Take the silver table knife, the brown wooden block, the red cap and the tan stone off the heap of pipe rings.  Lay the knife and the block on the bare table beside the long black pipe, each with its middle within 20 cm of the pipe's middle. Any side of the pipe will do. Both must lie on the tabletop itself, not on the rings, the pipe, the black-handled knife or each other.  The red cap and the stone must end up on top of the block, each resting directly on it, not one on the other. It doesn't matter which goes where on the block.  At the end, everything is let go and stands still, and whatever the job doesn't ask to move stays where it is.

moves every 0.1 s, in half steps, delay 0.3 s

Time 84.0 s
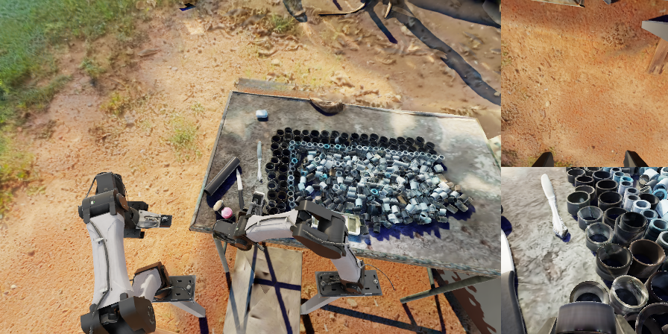C556 R510723358527545585596499471039 L418698329502597522498522403052

R480498493450460496500
R478490495451460500500
R478486493451460500500
R478484493451460500500
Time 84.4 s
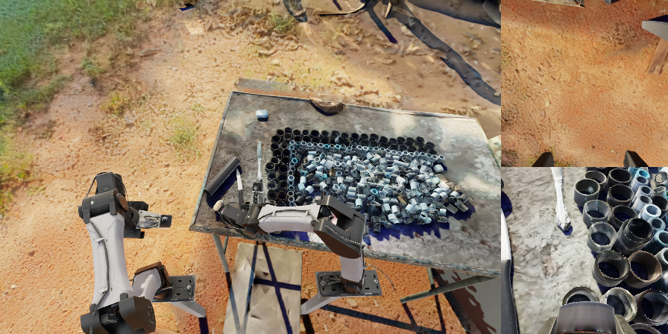C556 R512722359520561577598486485039 L418698329502597522498522403052

R476478494451458500500
R473472492451458502500
R475470492451458502500
R477472490451458502500
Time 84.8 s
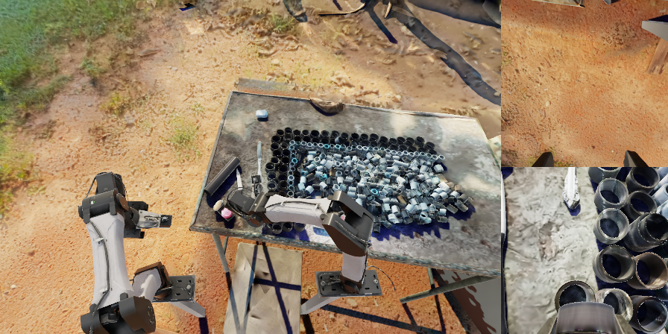C556 R513724361515576563598478503039 L418698329502597522498522403052

R478476487449460501500
R481486482448460499500
R482496480445458496500
R488506476443458494500
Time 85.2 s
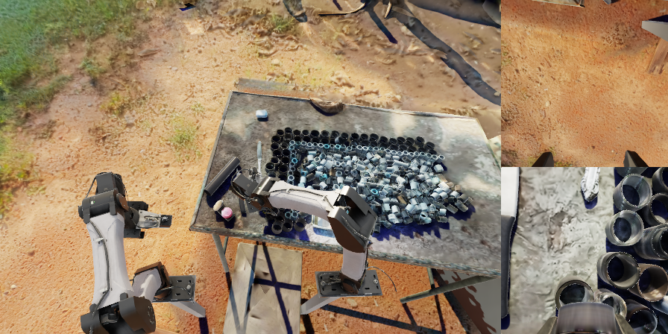C556 R513721363509588547595478523039 L418698329502597522498522403052

R488504476443460494500
R488500476443460494500
R489500474445460496500
R493502471443460494500
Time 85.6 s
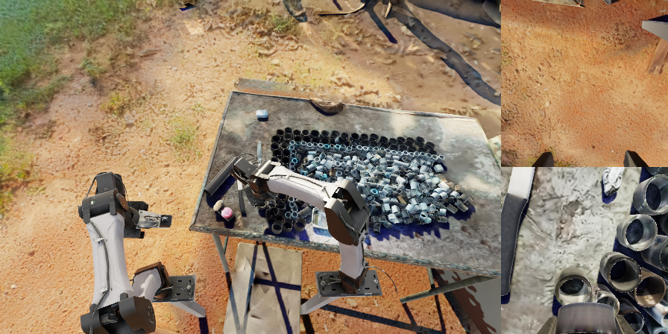C556 R513720364508595529588480542039 L418698329502597522498522403052

R496506468448466497500
R496508470454472497500
R498510468458476498500
R493508471463480501500
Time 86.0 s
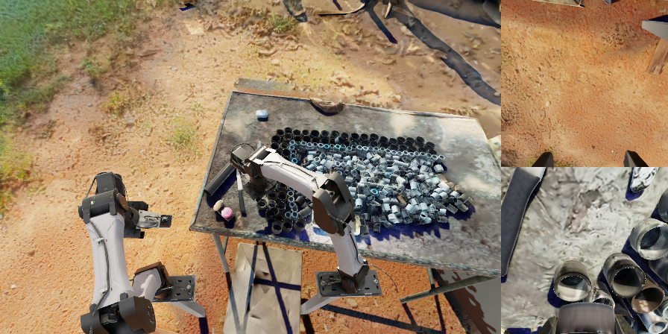C556 R513721366511599509578485560039 L418698329502597522498522403052

R489502474470486504500
R489498474477492506500
R489492474484498508500
R488492476486500508500
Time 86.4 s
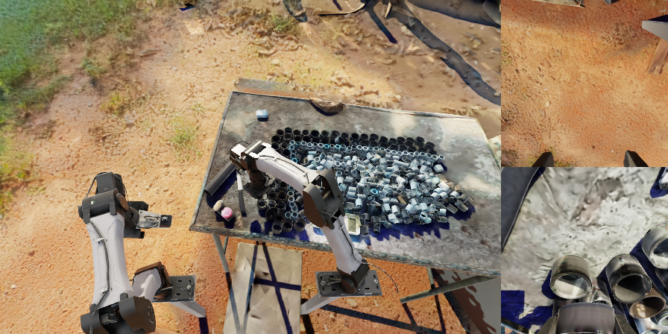C556 R514724365516599497570491571039 L418698329502597522498522403052

R486492479488502509500
R486492479488502509500
R485492483490502509500
R489492488493502506500
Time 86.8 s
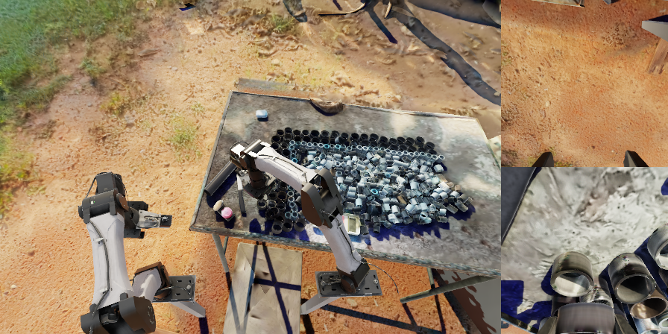C556 R514724364517598493568493573039 L418698329502597522498522403052

R490494494495500505500
R495500497
hold
hold
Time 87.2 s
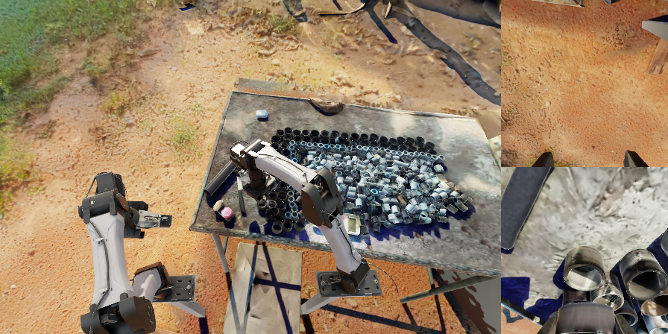C556 R513723363514598489569498572039 L418698329502597522498522403052

R500504502
R500504502
R500504502
hold
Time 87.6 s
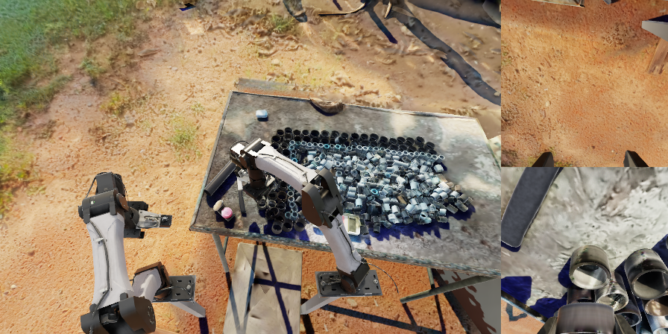C556 R512723362513598488569500572039 L418698329502597522498522403052

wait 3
R500510502496500493500
R502518501488500487500
R504524499488500485500
R510524491488500485500
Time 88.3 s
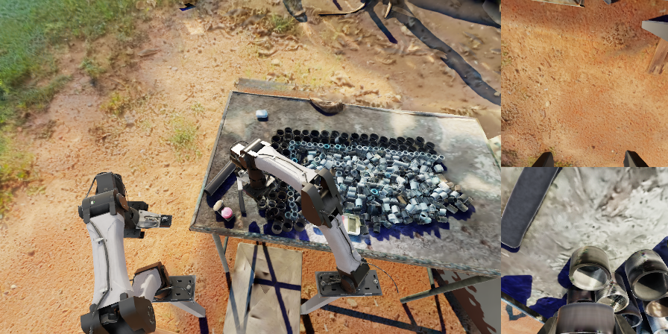C556 R512723362513598488569500572039 L418698329502597522498522403052

R517510485490500486500
R515500488491500490500
R513496488494500491500
R517498485491500490500
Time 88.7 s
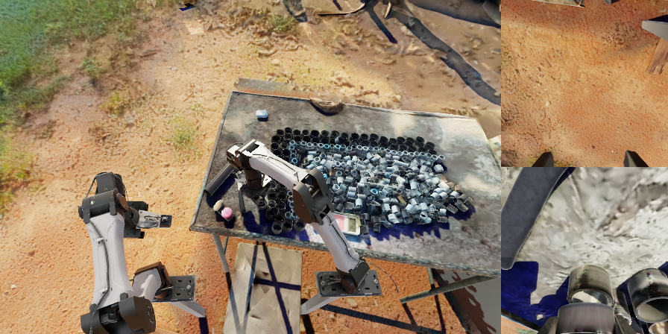C556 R511728364518597483569500572039 L418698329502597522498522403052

R518502483491500488500
R520504482491500488500
R522502480491500488500
R522500480491500490500
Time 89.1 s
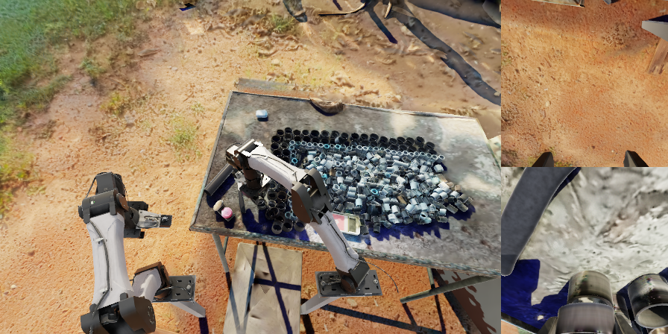C556 R510729364518597483569500572039 L418698329502597522498522403052

R522502480491500490500
R520502480491500490500
R520506480491500490500
R520504480491500490500
R522504480491500490500
R522504480491500490500
R520504480491500490500
R518502483493500489500
R517500485494500491500
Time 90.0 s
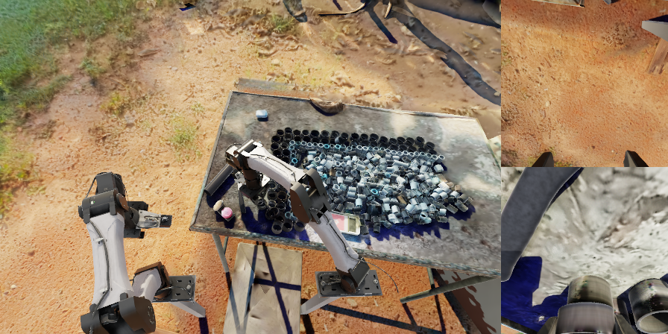C556 R510730364518597483569500572039 L418698329502597522498522403052

R517500485494500491500
R515498486494502491500
R513496488494500493500
R513496488494500493500
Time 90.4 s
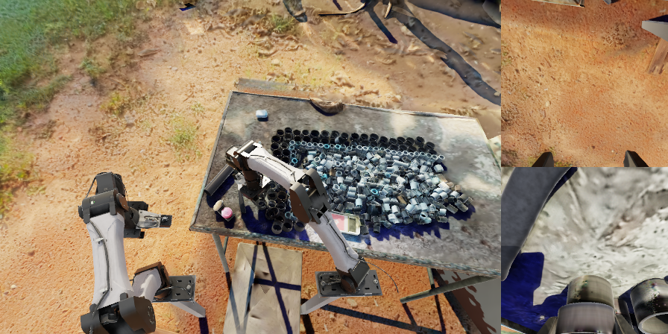C556 R511731364519596482569500572039 L418698329502597522498522403052

R513496488494500493500
R512496489494500493500
R512496489494500493500
R513496488494500493500
R513496488494500493500
R513496488494500493500
R512496489494500493500
R512496489495500495500
R513494488495500495500
R513496488497500495500
R512496489497500495500
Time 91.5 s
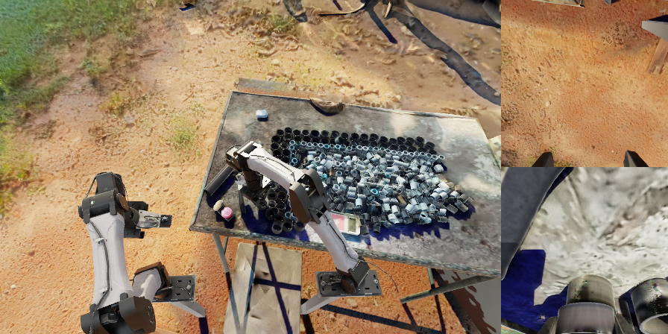C556 R511731363520596481569500572039 L418698329502597522498522403052

R503482495502500501500
R495468505508500508500
R504468499508500508500
R511468493508500508500
R509466496508500508500
R492468510514500513500
R482472519514500515500
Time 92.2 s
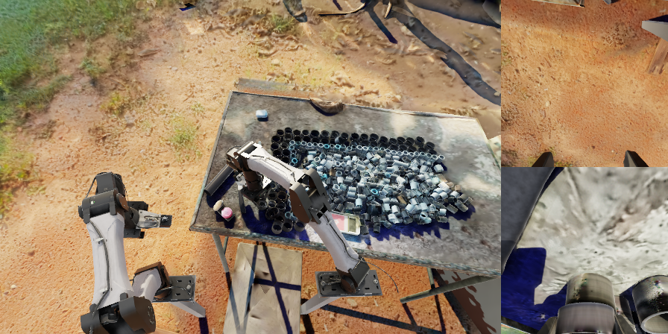C556 R513731362522595480569500572039 L418698329502597522498522403052

R481474521514500515500
R481478521514500513500
R481480521514500513500
R481482521514500513500
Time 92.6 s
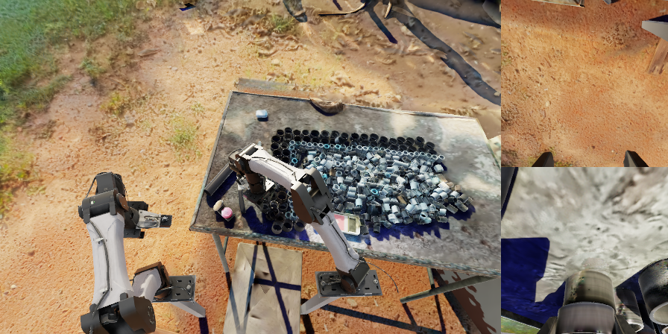C556 R515731359524594477569500573039 L418698329502597522498522403052

R481484521514500513500
R481486521511500512500
R481488521511500512500
R481490521511500512500
R481492521511500512500
R481494521511500512500
R481494521511500512500
R481494521511500512500
R481494521511500512500
R481494521511500512500
R481494521511500512500
R481494521511500512500
R481494521511500512500
R481494521511500512500
R480494520511500512500
R480494520511500512500
R482496517511500510500
R487496512508500506500
R493496506
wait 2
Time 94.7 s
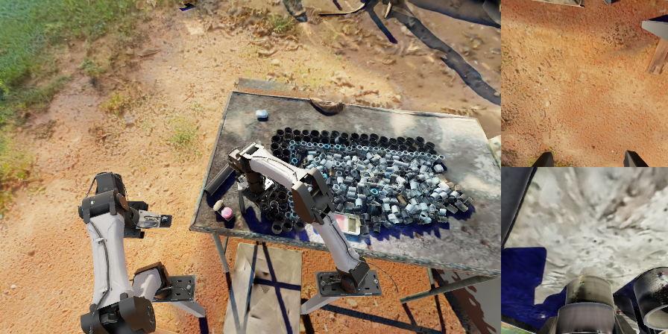C556 R513731362520596481569500572039 L418698329502597522498522403052

hold
hold
hold
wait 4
R501500496
